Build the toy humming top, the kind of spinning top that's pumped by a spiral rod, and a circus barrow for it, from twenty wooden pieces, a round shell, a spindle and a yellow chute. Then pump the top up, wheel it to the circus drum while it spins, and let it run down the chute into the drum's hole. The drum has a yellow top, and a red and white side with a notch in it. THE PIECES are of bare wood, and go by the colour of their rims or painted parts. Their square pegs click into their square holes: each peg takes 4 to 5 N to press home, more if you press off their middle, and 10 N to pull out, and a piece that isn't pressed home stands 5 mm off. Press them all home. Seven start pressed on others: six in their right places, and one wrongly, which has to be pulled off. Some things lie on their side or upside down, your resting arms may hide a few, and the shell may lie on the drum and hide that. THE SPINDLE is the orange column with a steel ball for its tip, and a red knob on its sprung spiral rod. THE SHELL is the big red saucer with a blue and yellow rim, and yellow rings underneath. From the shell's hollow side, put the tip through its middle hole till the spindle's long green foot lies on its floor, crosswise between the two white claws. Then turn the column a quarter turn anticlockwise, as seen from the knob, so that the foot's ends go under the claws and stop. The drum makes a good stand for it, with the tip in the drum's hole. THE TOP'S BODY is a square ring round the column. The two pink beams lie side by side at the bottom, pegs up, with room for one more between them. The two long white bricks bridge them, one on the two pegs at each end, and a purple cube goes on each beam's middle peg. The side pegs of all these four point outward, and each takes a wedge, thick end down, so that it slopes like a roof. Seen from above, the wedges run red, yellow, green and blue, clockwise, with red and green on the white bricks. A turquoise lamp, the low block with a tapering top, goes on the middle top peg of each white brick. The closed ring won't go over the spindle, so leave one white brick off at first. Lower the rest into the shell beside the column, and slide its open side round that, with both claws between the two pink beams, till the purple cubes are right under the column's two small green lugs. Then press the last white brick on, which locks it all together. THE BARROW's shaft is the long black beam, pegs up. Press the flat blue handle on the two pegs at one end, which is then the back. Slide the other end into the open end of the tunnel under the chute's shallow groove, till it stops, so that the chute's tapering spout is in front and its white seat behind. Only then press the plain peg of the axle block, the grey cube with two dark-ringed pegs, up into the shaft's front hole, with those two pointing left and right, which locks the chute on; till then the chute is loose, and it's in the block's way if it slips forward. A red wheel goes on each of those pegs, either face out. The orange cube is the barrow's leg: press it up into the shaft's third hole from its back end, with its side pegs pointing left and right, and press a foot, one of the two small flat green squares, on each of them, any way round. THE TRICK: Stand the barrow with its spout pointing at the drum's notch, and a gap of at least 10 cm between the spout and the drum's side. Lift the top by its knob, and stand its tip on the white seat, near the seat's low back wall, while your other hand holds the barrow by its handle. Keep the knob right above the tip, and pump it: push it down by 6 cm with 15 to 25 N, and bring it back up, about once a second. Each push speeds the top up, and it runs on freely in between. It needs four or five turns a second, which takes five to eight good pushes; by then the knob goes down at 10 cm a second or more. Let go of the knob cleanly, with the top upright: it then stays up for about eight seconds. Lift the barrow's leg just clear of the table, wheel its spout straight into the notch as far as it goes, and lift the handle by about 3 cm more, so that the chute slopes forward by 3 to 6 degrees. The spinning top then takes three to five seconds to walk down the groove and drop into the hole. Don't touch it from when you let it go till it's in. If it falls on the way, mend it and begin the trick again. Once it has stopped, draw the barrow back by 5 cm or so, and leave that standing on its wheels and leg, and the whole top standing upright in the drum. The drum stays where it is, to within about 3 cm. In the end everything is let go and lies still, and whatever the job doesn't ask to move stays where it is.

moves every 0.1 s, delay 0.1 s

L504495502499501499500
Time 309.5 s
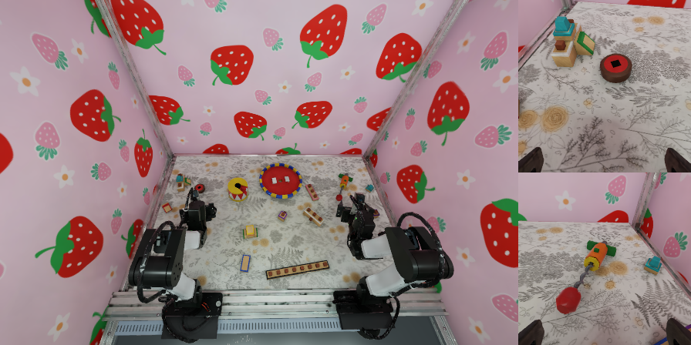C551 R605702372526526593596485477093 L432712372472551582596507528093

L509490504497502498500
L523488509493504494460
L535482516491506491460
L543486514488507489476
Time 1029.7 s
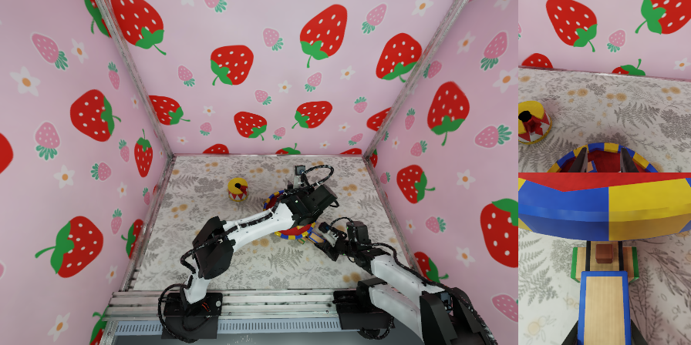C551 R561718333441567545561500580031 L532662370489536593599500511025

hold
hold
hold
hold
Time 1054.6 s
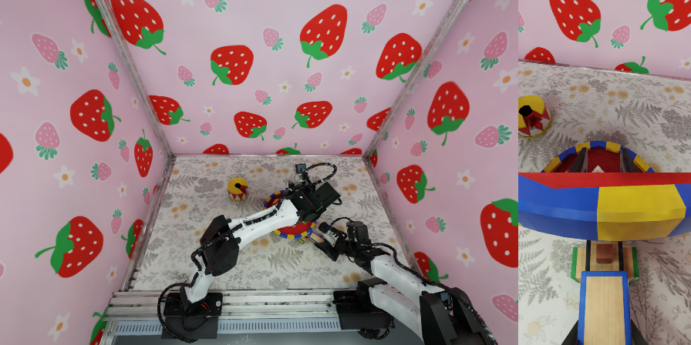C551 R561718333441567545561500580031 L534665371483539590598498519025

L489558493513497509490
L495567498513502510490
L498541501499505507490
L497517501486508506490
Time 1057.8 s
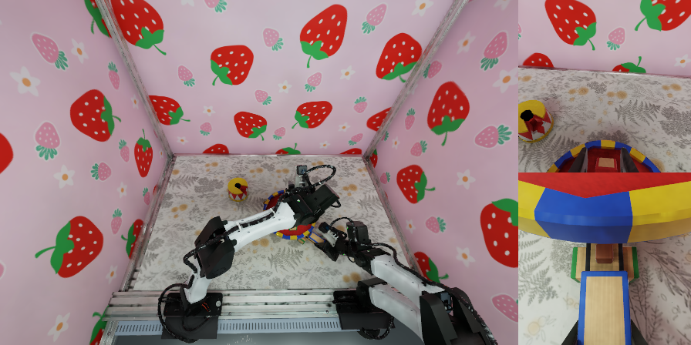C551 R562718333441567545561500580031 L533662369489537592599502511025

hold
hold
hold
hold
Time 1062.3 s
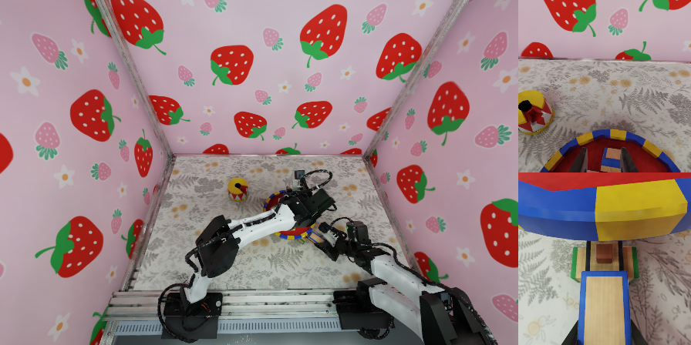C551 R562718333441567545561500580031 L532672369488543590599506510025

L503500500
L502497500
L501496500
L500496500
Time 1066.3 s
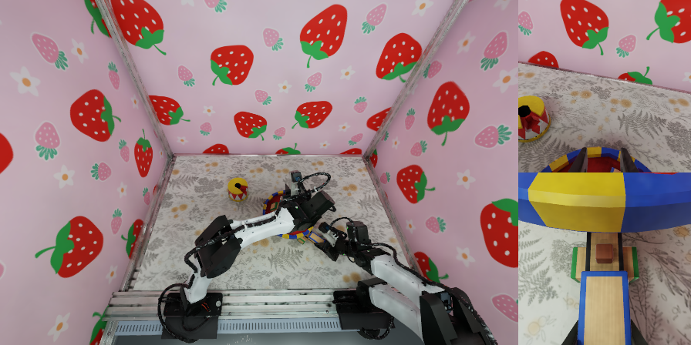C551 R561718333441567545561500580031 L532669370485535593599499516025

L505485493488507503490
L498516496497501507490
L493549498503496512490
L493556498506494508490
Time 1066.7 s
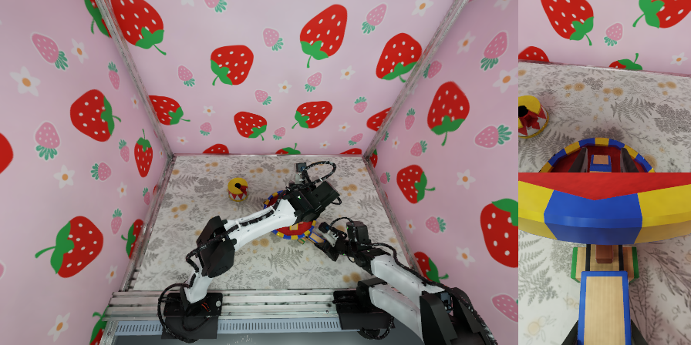C551 R561718333441567545561500580031 L533662370489538592599498513025

L492566495505495507490
L492573492502497507490
L495546491492504512490
L499520491482511517490
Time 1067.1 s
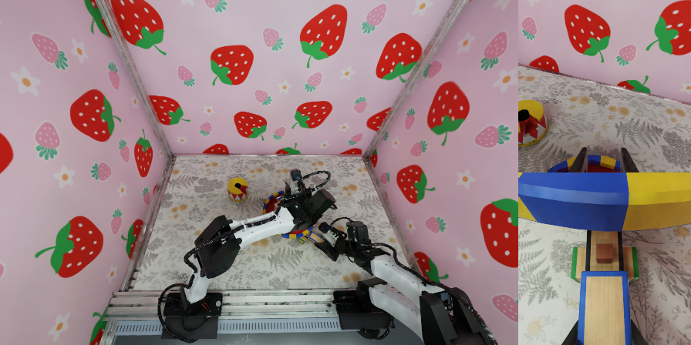C551 R561718333441567545561500580031 L530666372481525595597490522025

L506495489476515513490
L510468490478514504490
L506483493488507503490
L498518495497501507490
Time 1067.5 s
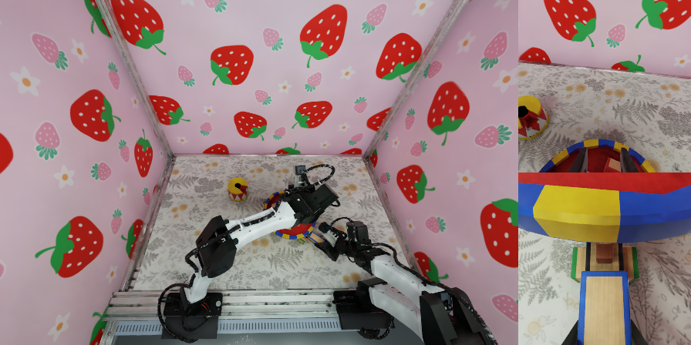C551 R561718333441567545561500580031 L534660370492541591599497510025

L493549498503496512490
L493555498507494508490
L492565495505494507490
L493571492502496507490
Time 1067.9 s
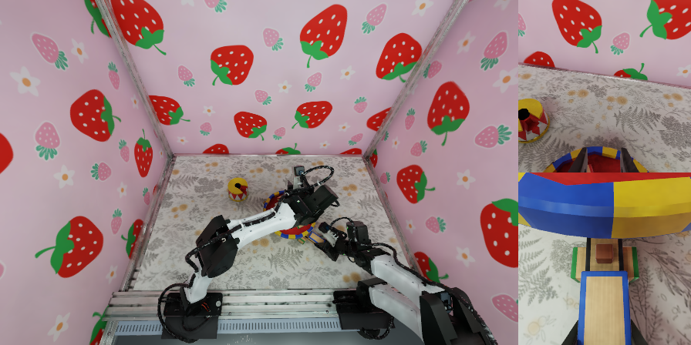C551 R562718333441567545561500580031 L532664371485532594598495518025

L496544491492504511490
L499518490482511516490
L505493489477514512490
L509464490479514503490
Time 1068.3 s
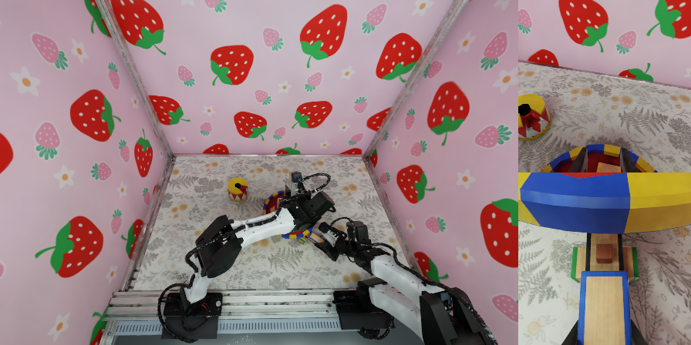C551 R562718333441567545561500580031 L532669370485536592599500516025

L506482493489507502490
L498516496498501507490
L493548498503496512490
L492555497507494508490
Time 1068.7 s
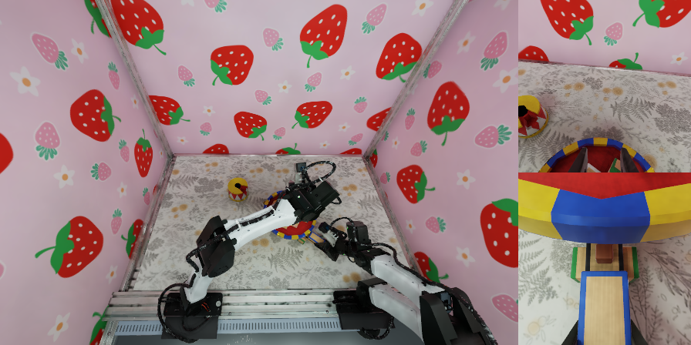C551 R562718333441567545561500580031 L533663371489538592599498513025

L492564494505495507490
L492571492502496507490
L497543491492504511490
L499517491483511516490
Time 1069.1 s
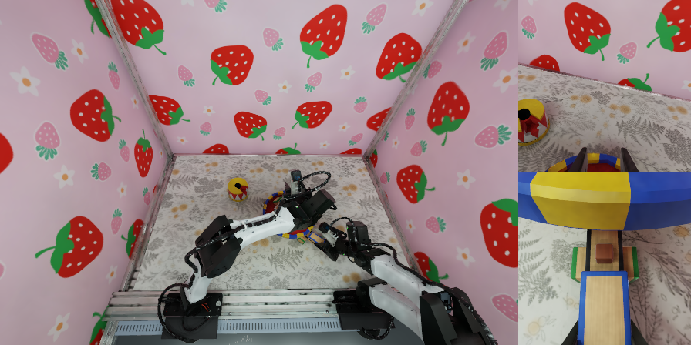C551 R562718333441567545561500580031 L530668372481526595597491522025

L506491490478514511490
L510462490480513503490
L506480494490507502490
L498517496497501506490
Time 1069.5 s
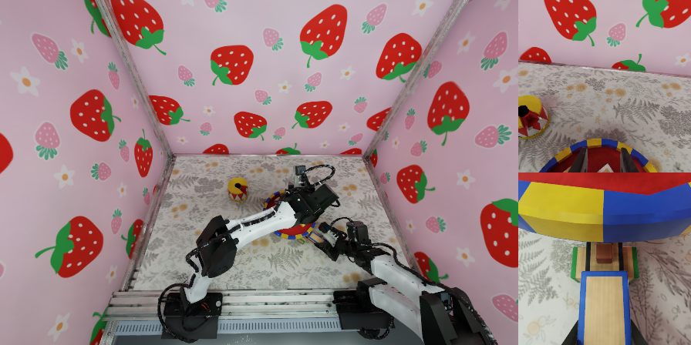C551 R561718333441567545561500580031 L534660370492541591599497510025

L493548498503496511490
L492554498506494508490
L492563494506494507490
L492569492503496506490
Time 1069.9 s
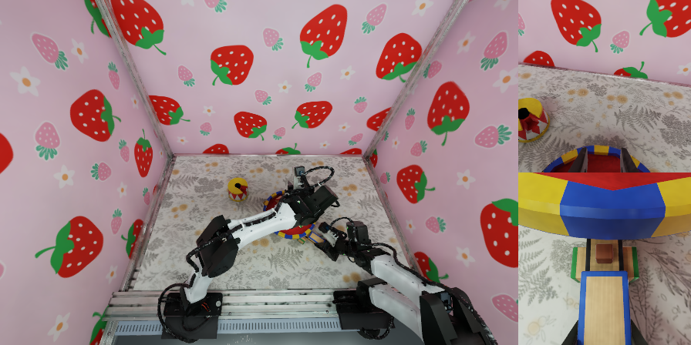C551 R562718333441567545561500580031 L532665371485532593598496517025

L495541491493503510490
L498514491483511515490
L505492492478514511490
L511466494480513502490
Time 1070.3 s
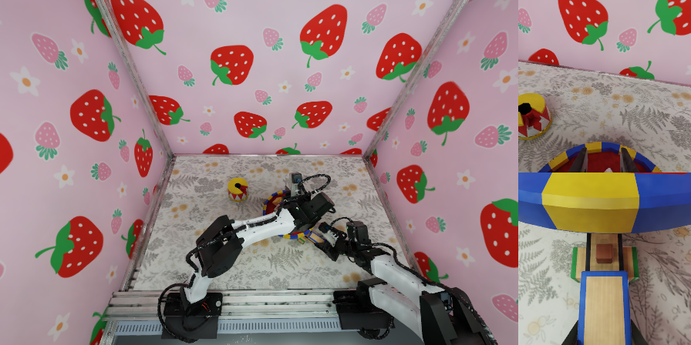C551 R562718333441567545561500580031 L532670370485536592599501515025

L507470496486509499490
L501492496490506502490
L496513494492503505490
L498507497496501503490
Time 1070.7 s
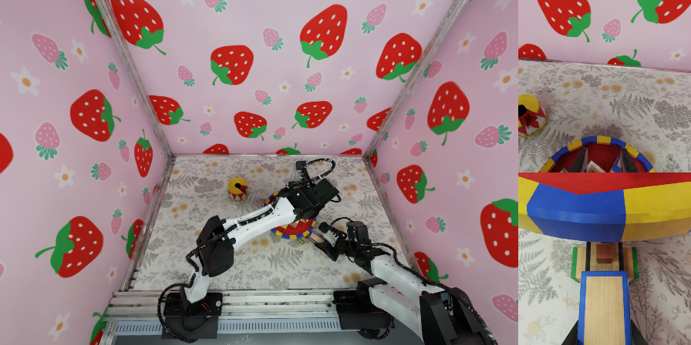C551 R561718333441567545561500580031 L534662370493545589600500508025

L498504498
L499502499
hold
hold
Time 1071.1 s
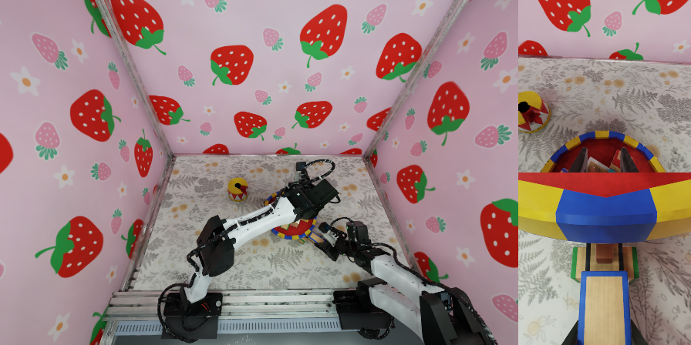C551 R561718333441567545561500580031 L533663369492547588600502508025

hold
hold
hold
hold
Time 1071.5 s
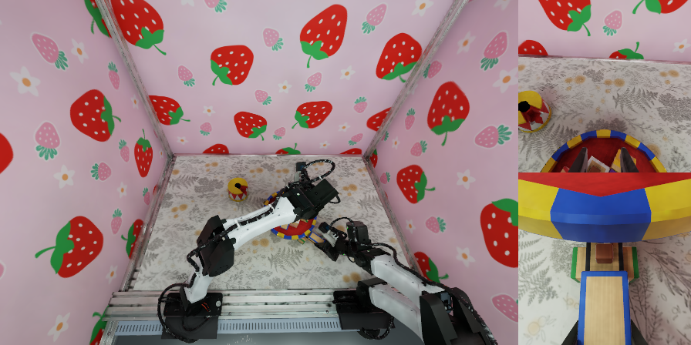C551 R562718333441567545561500580031 L533663369492547588600502508025

hold
hold
hold
hold
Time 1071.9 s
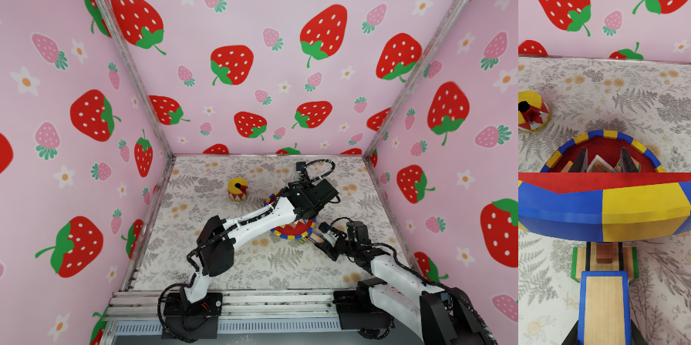C551 R562718333441567545561500580031 L533663369492547588600502508025

hold
hold
hold
hold
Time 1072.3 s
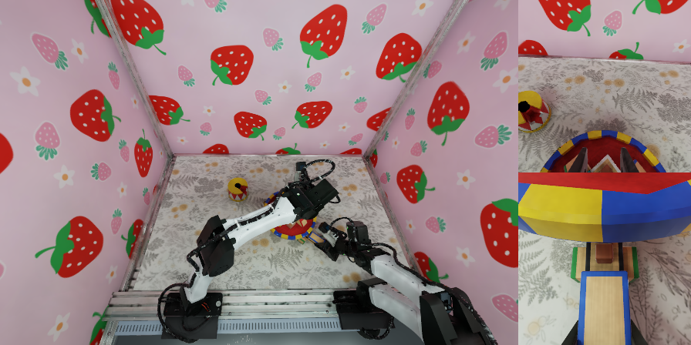C551 R562718333441567545561500580031 L533663369492547588600502508025

hold
hold
hold
hold
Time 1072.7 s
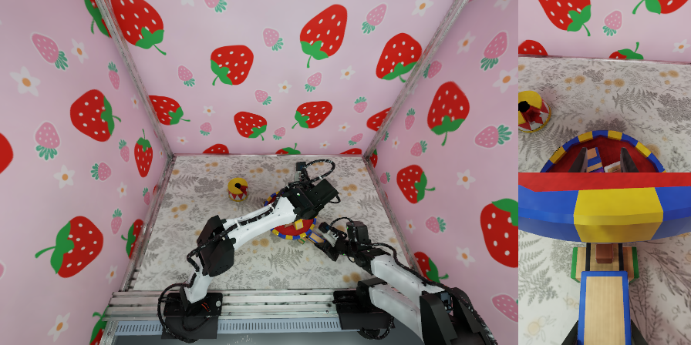C551 R562718333441567545561500580031 L533663369492547588600502508025

hold
hold
hold
hold
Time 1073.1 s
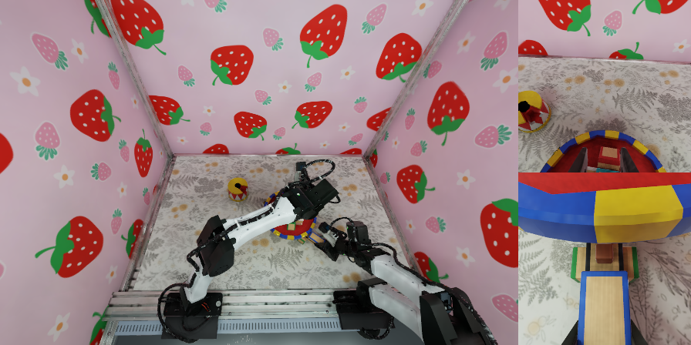C551 R562718333441567545561500580031 L533663369492547588600502508025

hold
hold
hold
hold
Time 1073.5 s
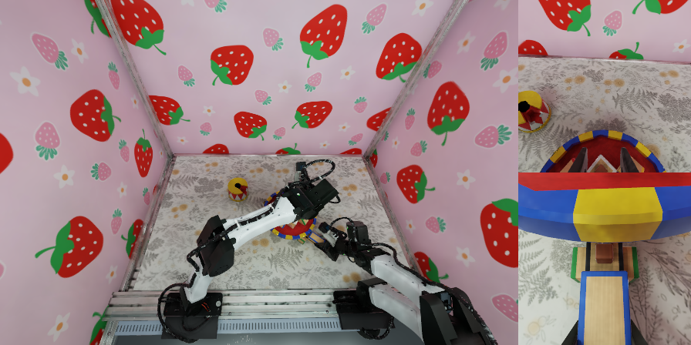C551 R562718333441567545561500580031 L533663369492547588600502508025

hold
hold
hold
hold
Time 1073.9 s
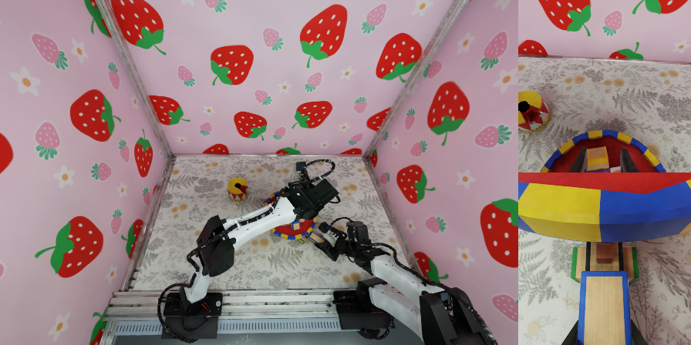C551 R562718333441567545561500580031 L533663369492547588600502508025

hold
hold
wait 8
L497515498499497501490
L493529495498493503490
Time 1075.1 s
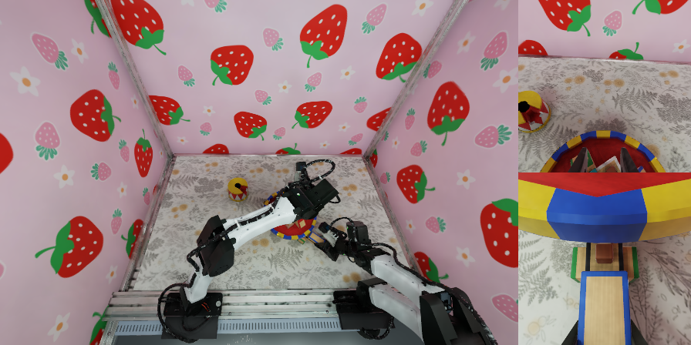C551 R562718333441567545561500580031 L533663369492547588600501508025

L493543496505492506490
L493553497512492510490
L493558497515494509490
L498567493511498509490
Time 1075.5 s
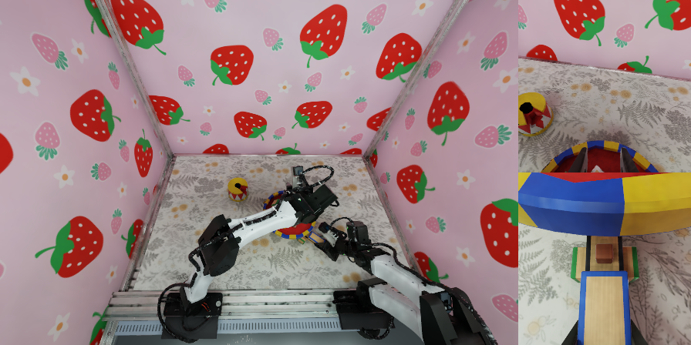C551 R562718333441567545561500580031 L531666371481531593598495521025

L502543494496506508490
L505518496483513509490
L505494491481517508490
L503466487487515503490
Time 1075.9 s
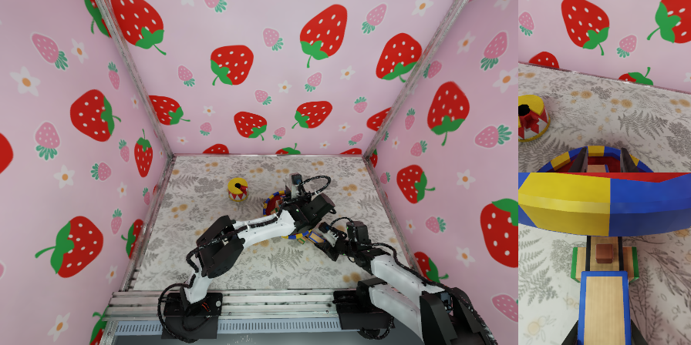C551 R562718333441567545561500580031 L532671371485531594598497517025

L499483488485507503490
L497504491481501505490
L496530494490497508490
L494557496500495513490
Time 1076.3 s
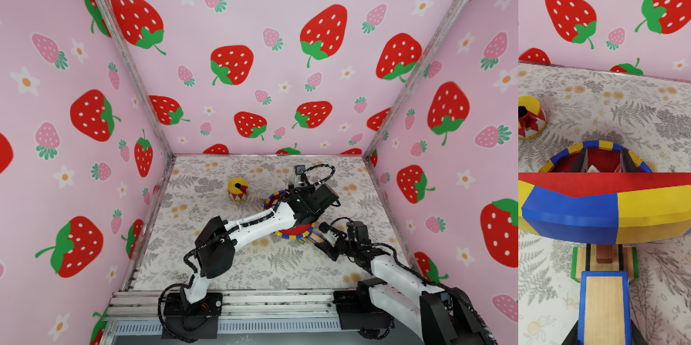C551 R562718333441567545561500580031 L534663370489538592599496513025

L490570494506495513490
L493579493507497512490
L498574491499502513490
L503570491492506516490
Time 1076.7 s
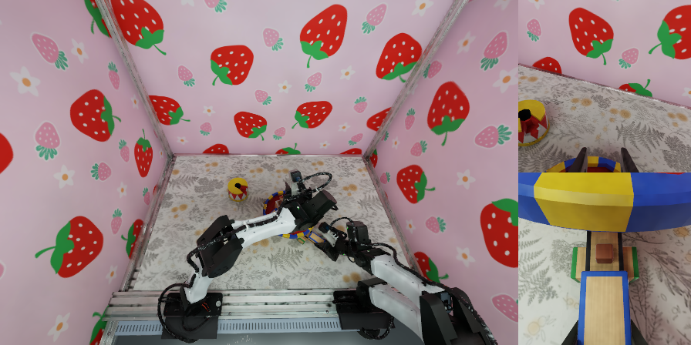C551 R562718333441567545561500580031 L530667371477520595596487526025

L504543493481512515490
L503513496475516513490
L502486491478517510490
L500458487486514503490
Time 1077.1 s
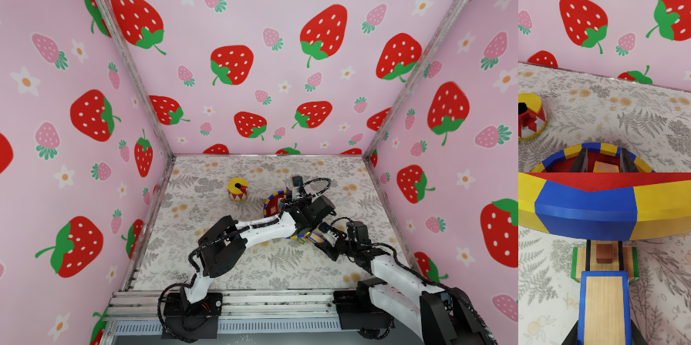C551 R562718333441567545561500580031 L533672371485531594599497517025

L496479487485507503490
L495505489480501505490
L496533493490497508490
L494557495500495512490
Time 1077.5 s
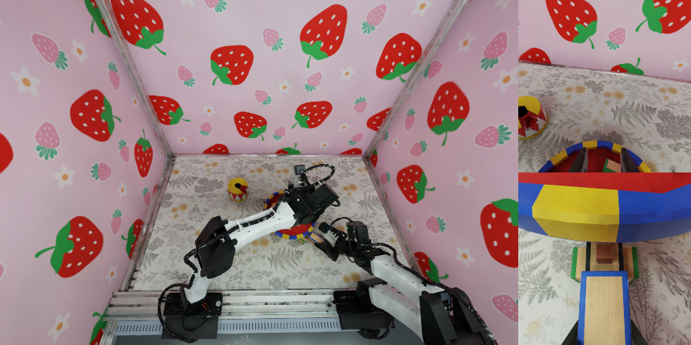C551 R562718333441567545561500580031 L534663370489539591599496514025

L491570494507496513490
L493577493507498512490
L498572491499502513490
L503544493487509513490
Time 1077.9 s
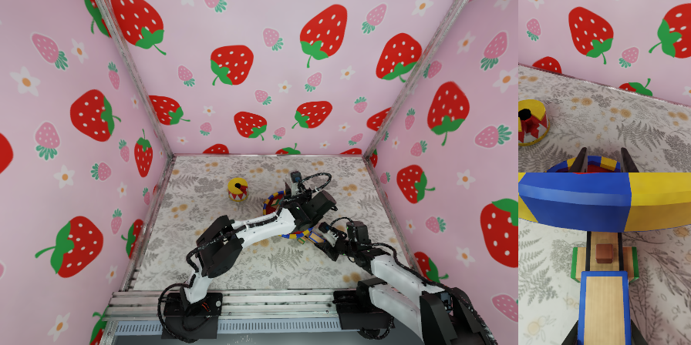C551 R562718333441567545561500580031 L530667371477520595596487525025

L505516495477516513490
L504490491478517510490
L502462486486515504490
L498480487485507503490
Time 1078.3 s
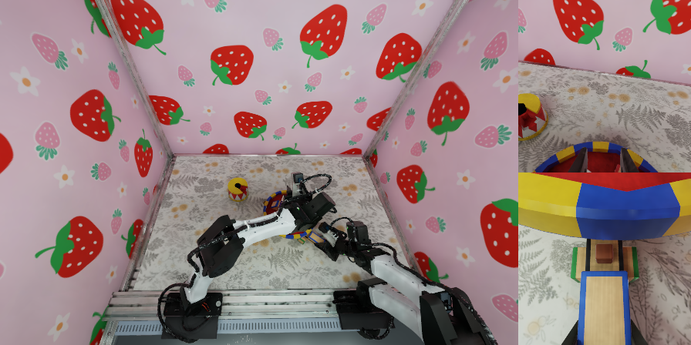C551 R562718333441567545561500580031 L533669371487534593599497515025

L495506489480501505490
L496532493490498508490
L494557495500496513490
L491569494506496513490
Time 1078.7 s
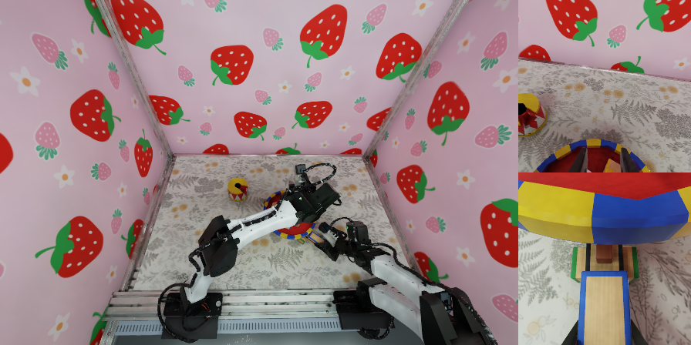C551 R562718333441567545561500580031 L533665371485536592598495517025

L494576493507497512490
L499571492500502512490
L503542492487509512490
L505514494477516512490
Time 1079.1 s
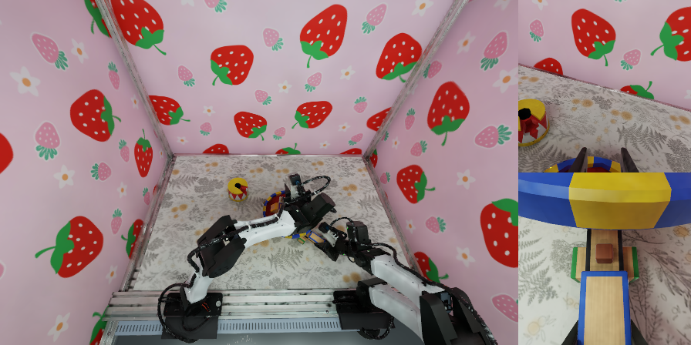C551 R562718333441567545561500580031 L530670371478522595596490524025

L504487490479517509490
L502459486487515503490
L497479487485507503490
L495503490481501505490
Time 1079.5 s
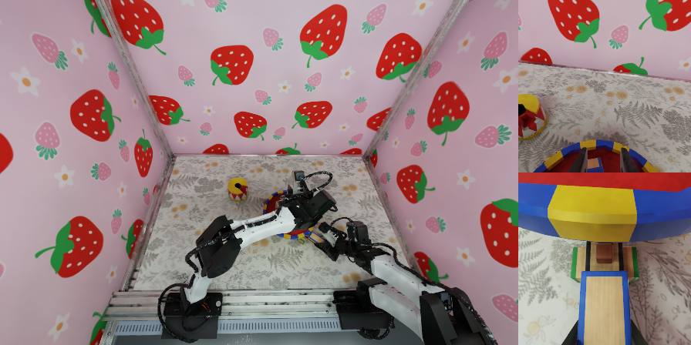C551 R562718333441567545561500580031 L533666370489535593599498513025

L496531494490497508490
L493557496500495512490
L490570494506495513490
L493577493507497512490
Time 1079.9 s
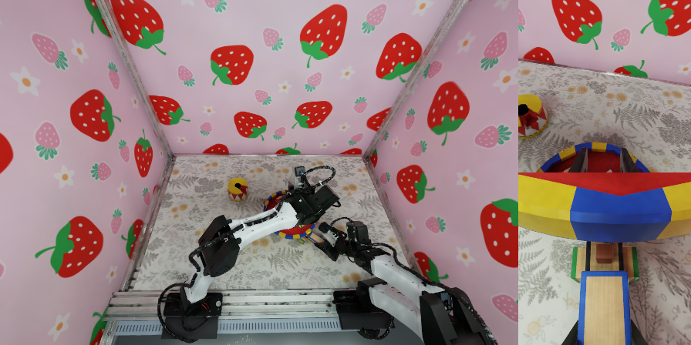C551 R562718333441567545561500580031 L531666371482530594597493521025

L498570492500502513490
L503542493488510512490
L505513494477516512490
L504486491479517509490
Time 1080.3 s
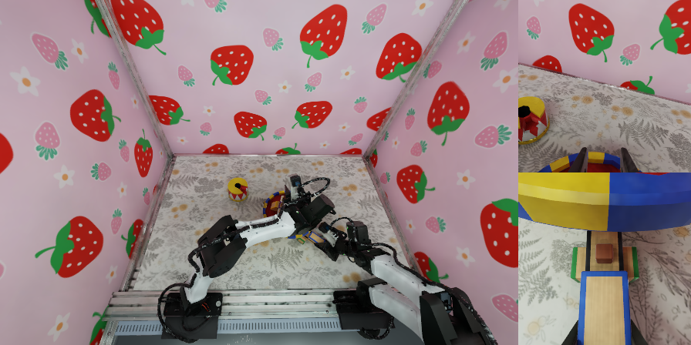C551 R562718333441567545561500580031 L531673371482527595598495520025

L502457486487515502490
L497479487485507502490
L495506489480501505490
L496533494490497509490
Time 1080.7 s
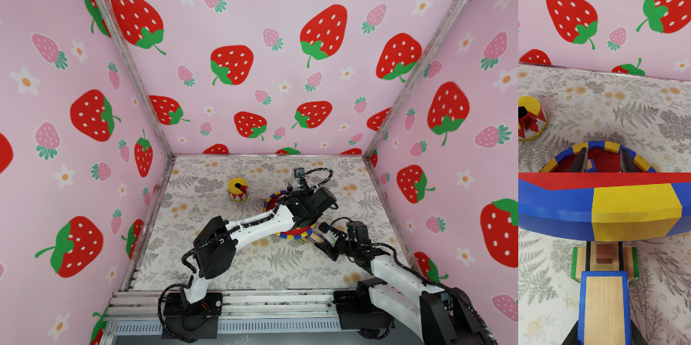C551 R562718333441567545561500580031 L533664370489537592599497513025

L494557496500495513490
L491569494507495513490
L493576493507497512490
L498570491500502512490
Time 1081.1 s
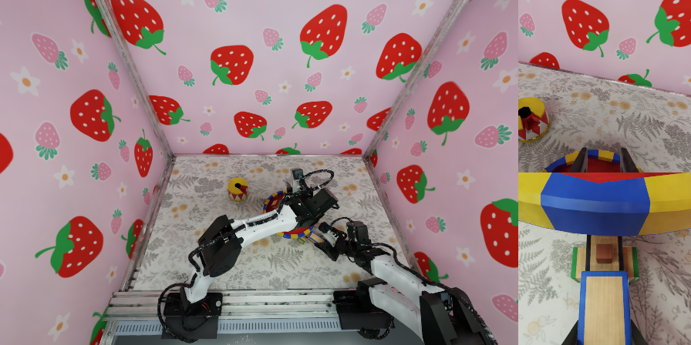C551 R562718333441567545561500580031 L531666372480527594597492523025

L502541492487510512490
L505512494477516512490
L507484494480517509490
L509456493487515502490
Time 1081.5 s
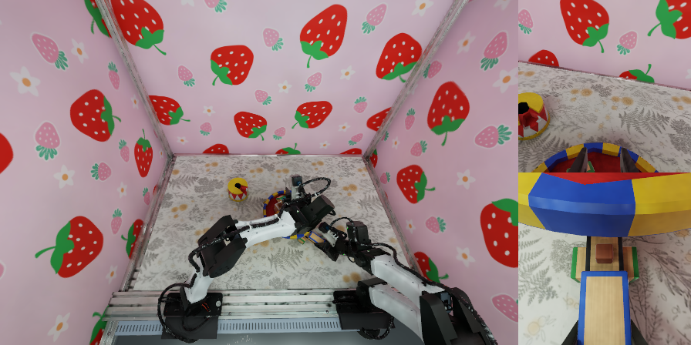C551 R562718333441567545561500580031 L533672371485532594599497517025

L503463493492510501490
L499475492495507501490
L496489492496505502490
L495496493496504503490
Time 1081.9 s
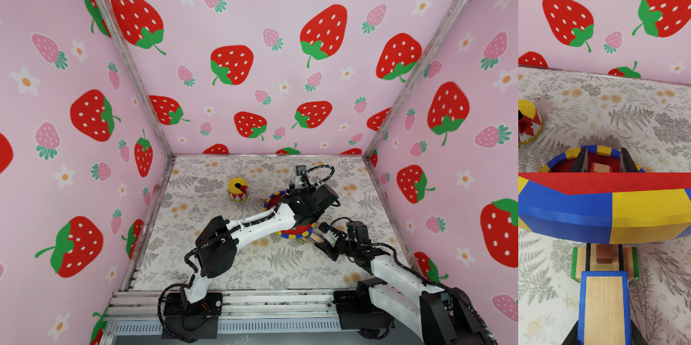C551 R562718333441567545561500580031 L535663371491535593599496511025

L496496494497504502490
L496495494497503502490
L496494495498503501490
L496497496
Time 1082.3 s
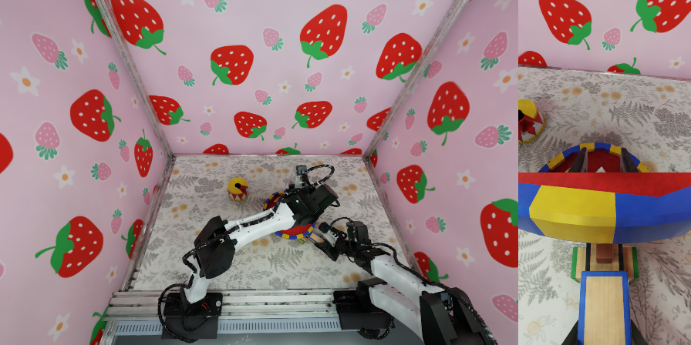C551 R562718333441567545561500580031 L534663370492537593600498509025

L498500498
L499503499
L500505500
L500504500
